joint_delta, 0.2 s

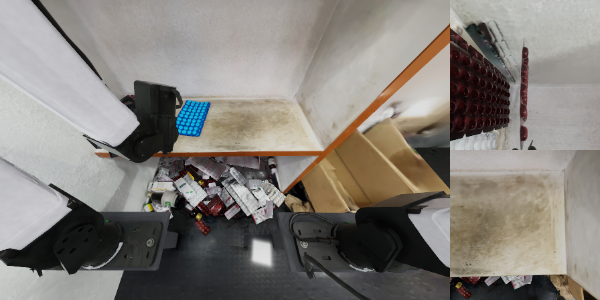R joints 16 79 100 -84 9 14, 281 -175 690, 49 -1 -87, 0 -100 1, 43. L joints -22 102 17 53 -71 -114, 307 277 448, 61 78 -16, 18 6 98, 4. Camera 1 1 688, 58 1 -81, 0 -100 -1

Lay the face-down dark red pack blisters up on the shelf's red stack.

R500500500500500500499 L503541487553486497496
